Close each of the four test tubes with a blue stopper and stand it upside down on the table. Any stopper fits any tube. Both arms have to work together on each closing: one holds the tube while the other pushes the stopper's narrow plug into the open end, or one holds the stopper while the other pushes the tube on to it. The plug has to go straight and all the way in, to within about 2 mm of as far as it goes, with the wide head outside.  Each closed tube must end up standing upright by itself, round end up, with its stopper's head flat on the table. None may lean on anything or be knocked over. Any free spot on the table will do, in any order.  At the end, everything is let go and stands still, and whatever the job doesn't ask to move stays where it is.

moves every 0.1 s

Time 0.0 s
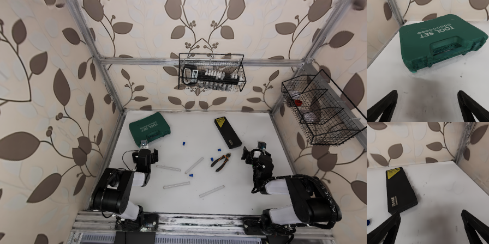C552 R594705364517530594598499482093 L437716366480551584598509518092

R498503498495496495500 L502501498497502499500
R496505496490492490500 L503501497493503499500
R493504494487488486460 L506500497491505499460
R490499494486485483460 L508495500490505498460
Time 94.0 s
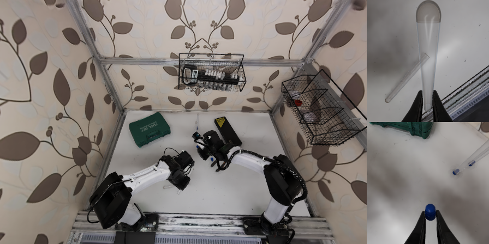C552 R515708365457576549569492572014 L493715314523597496577479440014

R482505520505500510490 L507480539511498480490
R482505519505500510490 L505480541511497480490
R482507519505500510490 L505478546513497481490
R482505520505500510490 L506478547513498481490
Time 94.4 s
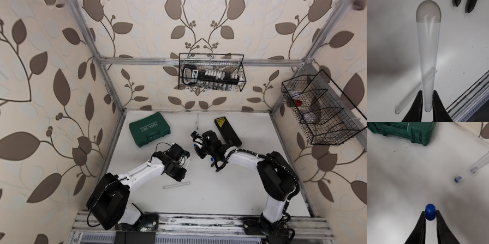C552 R511710369452571552569494572014 L492713325537593504578472444014

R481504520506500510490 L505478549514498481490
R481504520506500510490 L505478551515498481490
R481503521506500510490 L505479553515498481490
R480501522506499511490 L505479554516498482490
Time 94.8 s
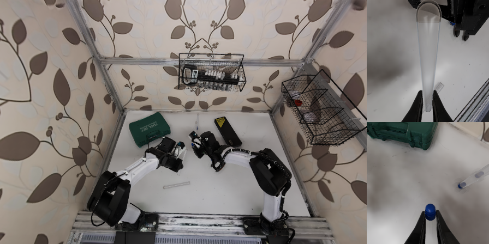C552 R508714372449567554569495572014 L490711337548587513577466446014

R484497519506500509490 L507480542514499486490
R483495520506500510490 L507477544515500486490
R482495520507499510490 L506475548517499485490
R480498522507499511490 L503474557518498484490
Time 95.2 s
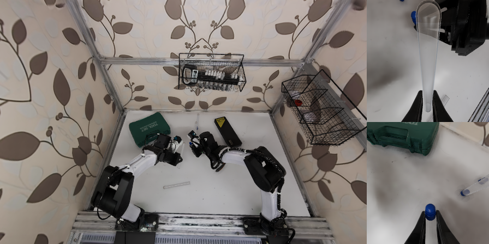C552 R505716376445562556569496572014 L489711349556580522576461448014

R484499518506499509490 L504473547517499486490
R485499517506499509490 L506470549519499486490
R484498519507499510490 L506469552521499486490
R482500520507499511490 L503470558522498485490
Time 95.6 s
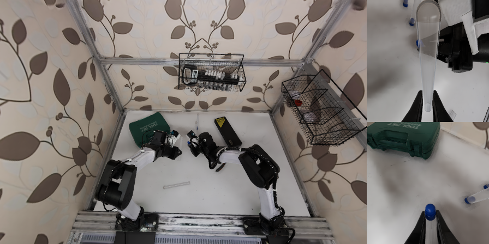C552 R502718379442558557569497573014 L489710358562573530574459447014

R483504519507499511490 L501470562523496484490
R484505518507499511490 L501468563526495483490
R486501516507499510490 L503466555525496485490
R487500516508499510490 L504467554527496485490
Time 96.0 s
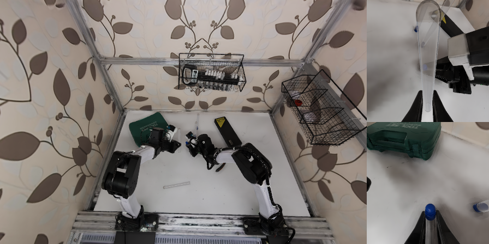C552 R499724382439553558568499573014 L488710372567561542573458446014

R488500515508499510490 L504469551528496485490
R489499514507499510490 L503472544525497487490
R490501512506499509490 L503475538525496488490
R491499511506499508490 L504475532525496489490
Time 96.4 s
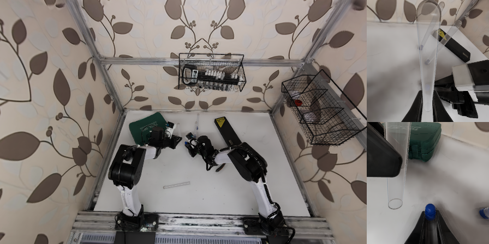C552 R498727384436548560568499574014 L490710383570547554571459443014

R491498510506500507490 L504477528524496490490
R492498509505500506490 L503479523521497492490
R493498508504500505490 L503477520519497493490
R494498508503500505490 L503477517517497495490
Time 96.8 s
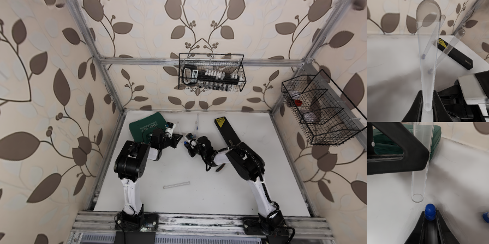C552 R497728385434545561568499574014 L491711389571534561570462440014

R494499507503500504490 L504480515515497495490
R494500506502500504490 L505483514513498496490
R495502506502500504490 L506485513512498496490
R495502506502500504490 L504484513512498497490
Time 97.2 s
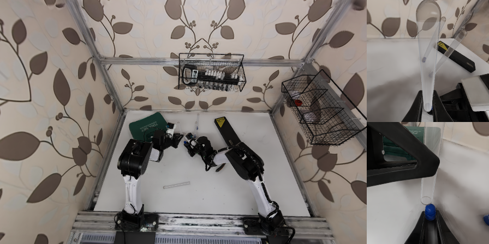C552 R496728386434543561568499574014 L492713391571531564571464439014

R495502505501500503490 L503480512511498497490
R496502504 L502477511511498497490
R496502504 L501478510510499497490
R496502503 L501479510509499497490
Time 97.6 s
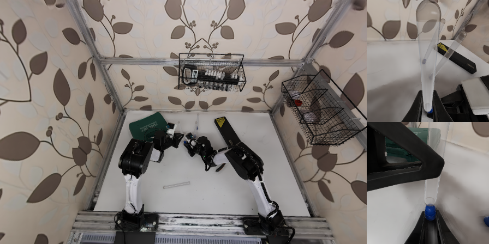C552 R496728386434542562568499574014 L493712392570528565571465438014

R496502503 L500480509508499497490
R497502502 L500482509507499498490
R499502501 L500486507506499498490
R500502500 L500491504503500499490
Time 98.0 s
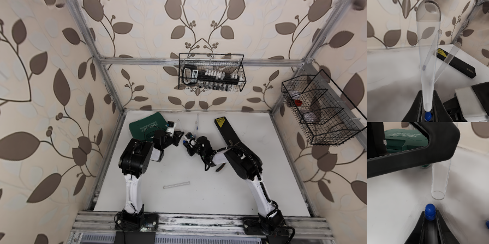C552 R495728387433541562568500573014 L493708394571523567570468437014

R500502500 L500496501
R500502500
R500502500
R501502500
R501502499
R501502499
R501502499
R501502499
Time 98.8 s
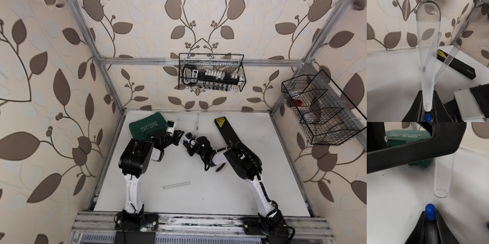C552 R495728387433540562568500574014 L493707394571522567570468437014

R501501500 L499505496
R500500500 L498508493
L497510491
L498511490
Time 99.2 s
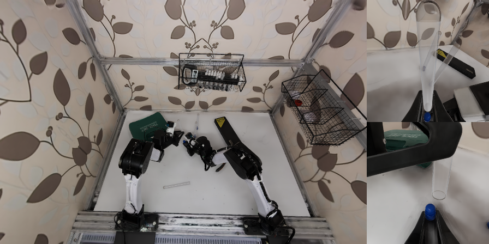C552 R495728387433540562568500574014 L493708393571522567570468437014

L499512491
L500513492
L501514493
L501515492
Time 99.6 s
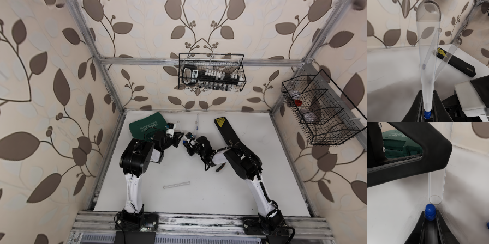C552 R495728387433541562568500574014 L493710393571522567570468437014

L500515493
L499513493
L499511494
L500508494
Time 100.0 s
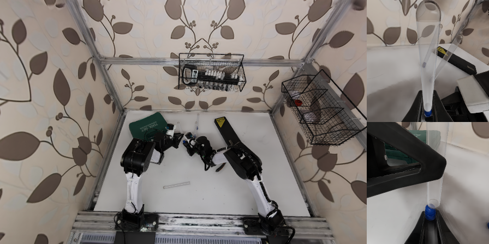C552 R495728387433541562568500574014 L493712392571522567570468437014

L500507495
L500508495
L500508495
L500507495
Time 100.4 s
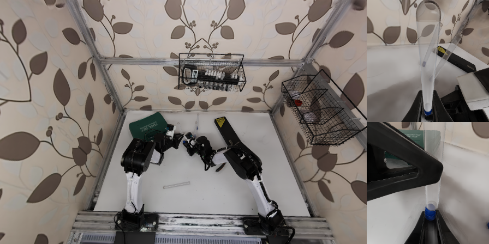C552 R495728387433541562568500574014 L493713391571522567570468437014

L500504497
L500502499
hold
hold
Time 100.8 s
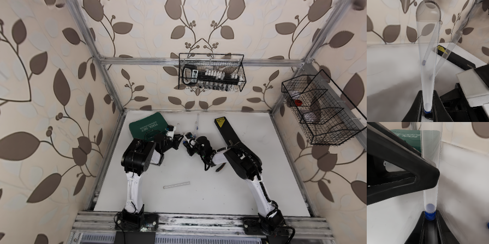C552 R495728387433541562568500574014 L493713391571522567570468437014

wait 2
R500500500 L501503500
R500499500 L502506499
L502507499
L502506499
L501502499
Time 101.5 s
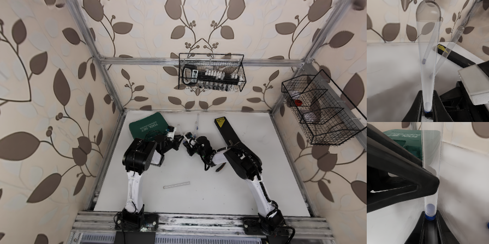C552 R495728387433541562568500574014 L493715391571522567570468437014

L501502499
L501502499
L501502499
L501502499
L501502499
L501502499
L501502499
L501502499
L501502499
L501502499
L501502499
L500502499
L502506498
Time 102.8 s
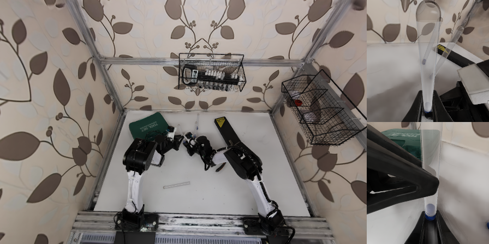C552 R495728387433541562568500574014 L493715391570522568571468437014

L504511497
R500499500501500500527 L503510497
R500499500501499500527 L503510497
R503495498501499500521 L501509498
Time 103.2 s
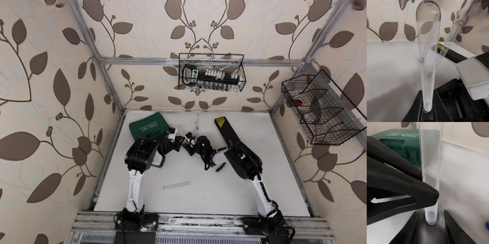C552 R495728387433541561568501574038 L495717390571521567570468436014

R505492496 L497502501
R512485489 L496502501499498501490
R517479484 L496502501500498502490
R514478488502500502500 L496501501
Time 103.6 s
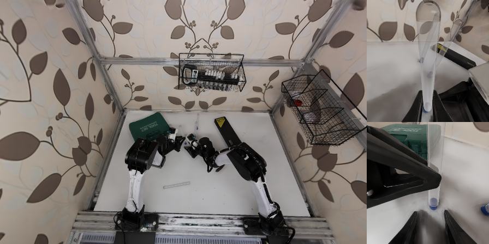C552 R499727382434546560568501574039 L495717389571521567570468436014

R512474492504500503500 L497501500503499505490
R510473495506499504500 L499501499505499507490
R510472493506499504500 L499500498506499508490
R507470496507499505500 L499500499506499508490
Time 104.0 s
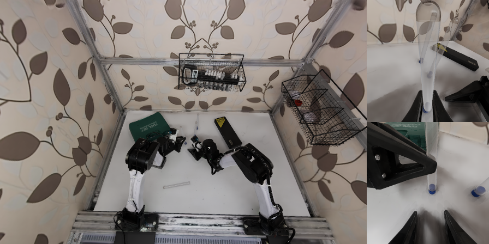C552 R505726377436548559568502573039 L496717389571521568571474434014

R504469499508499506500 L499500498506499509490
R502471500508498506500 L499500498506499509490
R501472501508498506500 L499500498506498510490
R501472502508498506500 L499500498506498510490
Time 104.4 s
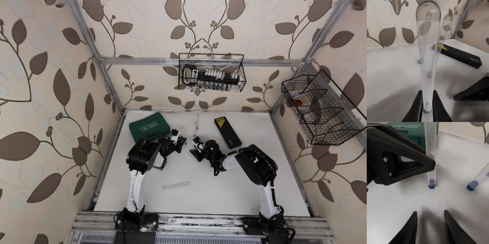C552 R507725375436549559569502573039 L497717388569520569572483433014

R498472503509498506500 L498500498504499508490
R496473505509498506500 L499501497506499510490
R495474507509499506500 L500501496509499513490
R494475507509499506500 L500501497507499511490
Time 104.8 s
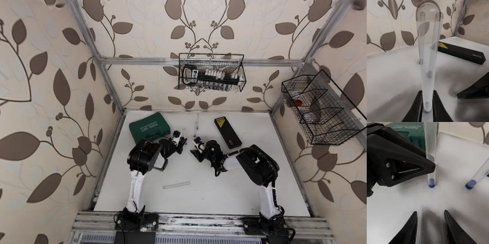C552 R508724374435548559568502573039 L498717388568520571573493432014

R494475507509499505500 L498501498504499508490
R495475507508499505500 L497501500501499505490
R495477506507499505500 L496501500500499504490
R496482505506499504500 L495500500499499503490
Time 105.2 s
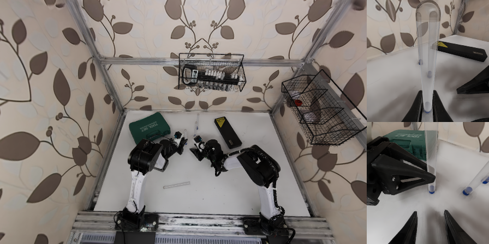C552 R507720375434543561568501573039 L498717387567520571573498432014

R497490503504499503500 L495500500499498503490
R499497502 L495501500499498503490
L496501501
R501503500 L497501501
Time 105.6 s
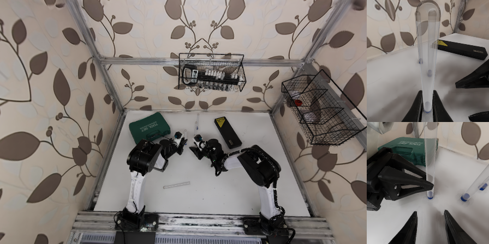C552 R507717376432540562567500574039 L498717387567522571573499432014

R500503500 L498500502
R500503499 L498500501
R500503499
R500503499
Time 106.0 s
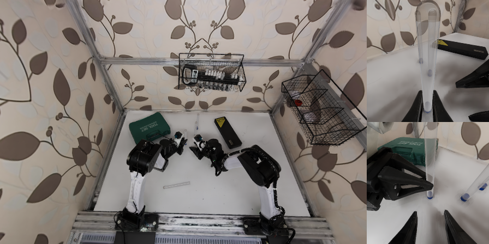C552 R507717376432540562567500574039 L498717387566522571573500432014

R500503499
R500503499
R500503500
R503505497496501497500 L501497500500500500539
R507506494492502495500 L502494499500500500539
R510506491490503493500 L500491497501501499529
R512501491489504493500 L499480498504501498500
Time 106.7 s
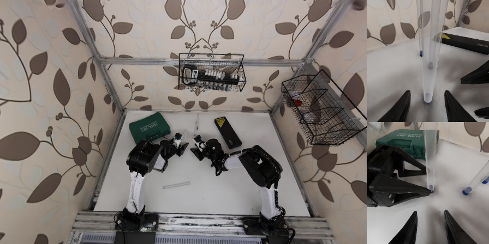C552 R508719374434547559567502574039 L496721385564529571575498434051

R513497492489505492500 L493474492507502497500
R514498492488505492500 L489473486507502496500
R514499493487506491500 L488477485500501493500
R514498494487506492500 L492479488494501489500
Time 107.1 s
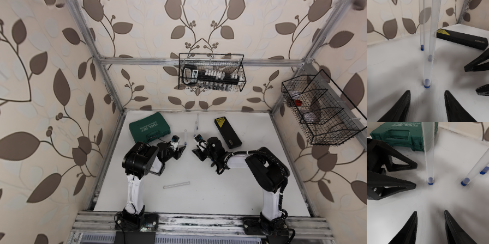C552 R511719371439557555569504572039 L491721379563533571576495435051

R514496495487506492500 L497478489489500486492
R515496494487506492500 L498484486484500485492
R517496494487507491500 L498487484480498485495
R518497494487507491500 L498489484478498485500
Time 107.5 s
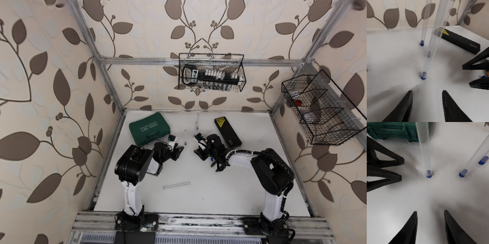C552 R513718370444566550571507570039 L489719375563538568577480439044

R518497494487507491500 L499489483477497486500
R519497493487507491500 L500490481476496486500
R519497493487507490500 L500493479475495487500
R520497492487506490500 L501494477474494487500
